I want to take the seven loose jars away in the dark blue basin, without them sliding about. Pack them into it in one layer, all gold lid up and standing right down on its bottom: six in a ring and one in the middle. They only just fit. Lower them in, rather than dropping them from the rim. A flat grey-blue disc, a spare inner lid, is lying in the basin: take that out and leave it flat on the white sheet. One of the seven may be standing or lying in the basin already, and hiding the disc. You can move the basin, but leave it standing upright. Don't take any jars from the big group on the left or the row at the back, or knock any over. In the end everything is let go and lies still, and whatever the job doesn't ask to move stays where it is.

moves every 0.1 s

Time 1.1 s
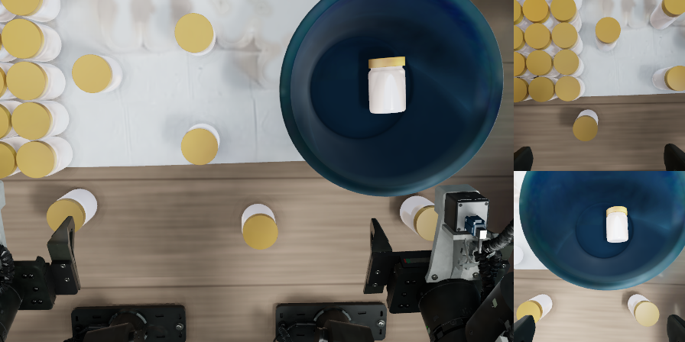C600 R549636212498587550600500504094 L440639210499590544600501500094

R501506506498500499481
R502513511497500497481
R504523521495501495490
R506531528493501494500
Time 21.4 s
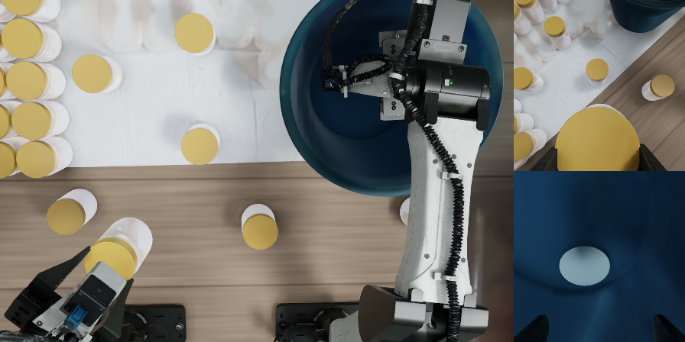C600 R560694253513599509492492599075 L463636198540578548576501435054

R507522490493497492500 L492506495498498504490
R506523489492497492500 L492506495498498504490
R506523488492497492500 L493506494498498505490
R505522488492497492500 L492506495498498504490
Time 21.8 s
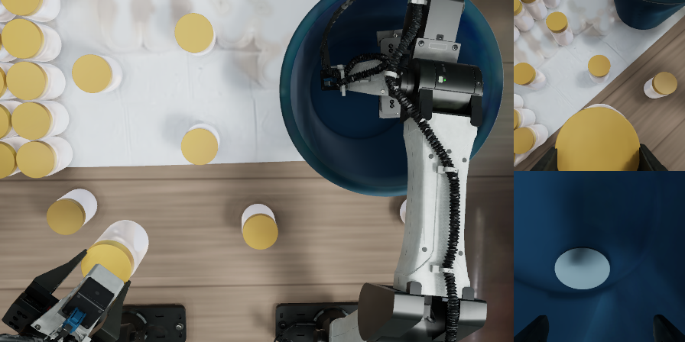C600 R561697253515598509491492599075 L462636197538579548577502436054

R505518488492497493500 L493506496498498504490
R504515488493497494500 L494505497498499503490
R504513488493498494500 L495505498498499503490
R504513487493498495500 L495505498498499503490
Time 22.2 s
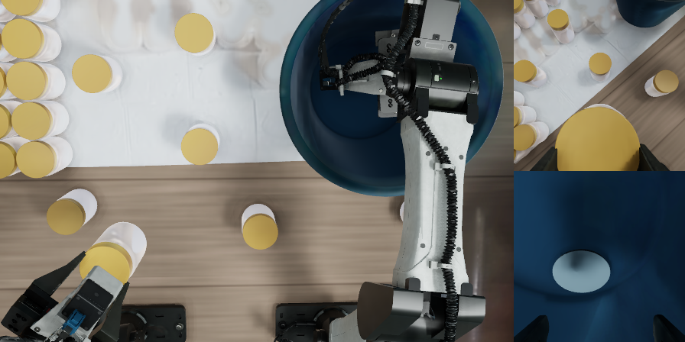C600 R561699254516598509490492599075 L462637197537579548577503437054

R504512487493498495500 L495505498498499503490
R504512486492498495500 L496504499
R503510488493498495500 L497503499
R502507491495499497500 L499501500
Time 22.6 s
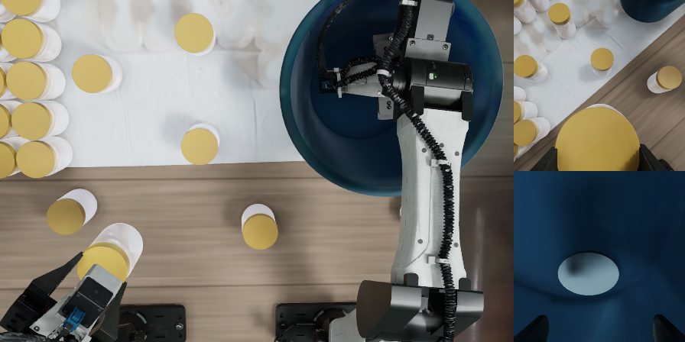C600 R561701252520598506489496599075 L461638196535581547578503437054

R501504492496500498500 L499501500
R501501495
R501500496
R500500497
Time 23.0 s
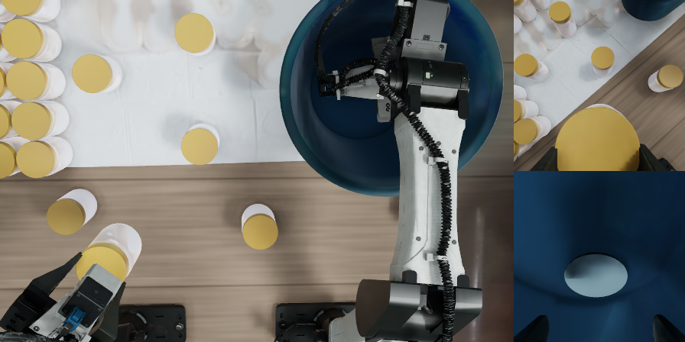C600 R562702251521598504488499599075 L461638196534581547578504437054

R499500498
hold
hold
hold
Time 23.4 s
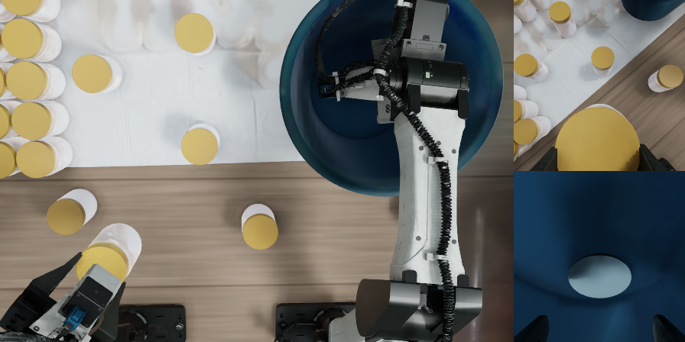C600 R562702250521598503488500599075 L461638196534581547578504437054

hold
R501505500
R502512499
R503518499
R503519502
R504517507504501500500
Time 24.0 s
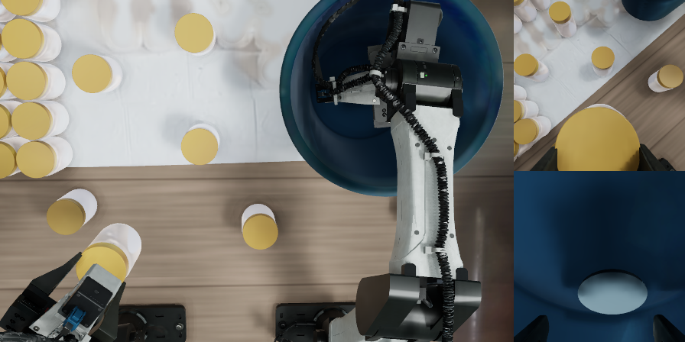C600 R562706248521598500488503599075 L460638196534581547578504437054

R503513509504501500500
R503511509504500500500
R503510508504500500500
R503510507504500500500
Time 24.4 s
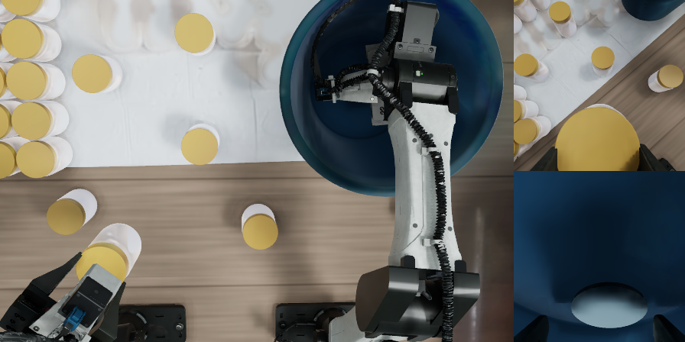C600 R562709248521598500488502599075 L460638196534581547578504437054

R502511506503500500500
R502511506503500500500
R502509506503500500500
R503506506503500500500
